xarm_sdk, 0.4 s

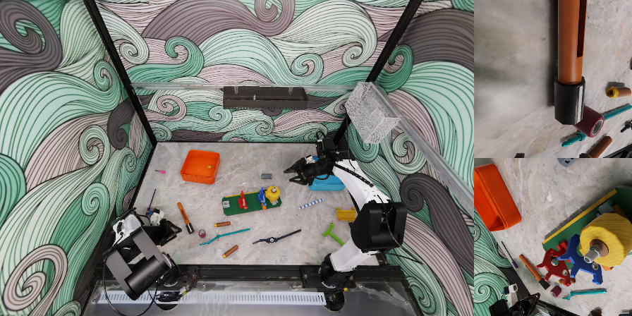R 353 -174 197, 23 67 -70, -48 -55 -68, 44. L 150 306 58, 29 -59 -76, 41 -64 65, 36. Camera -135 54 887, 65 0 -76, 1 -100 1
right.set_servo_cartesian([353.0, -173.6, 197.2, -135.7, 11.2, -30.0])
right.set_gripper_position(394)
left.set_servo_cartesian([149.7, 306.2, 57.9, 139.3, 3.2, 30.0])
left.set_gripper_position(326)

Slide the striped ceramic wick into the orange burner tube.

right.set_gripper_position(393)
left.set_servo_cartesian([152.9, 301.1, 66.1, 136.2, 3.1, 31.0])
left.set_gripper_position(317)
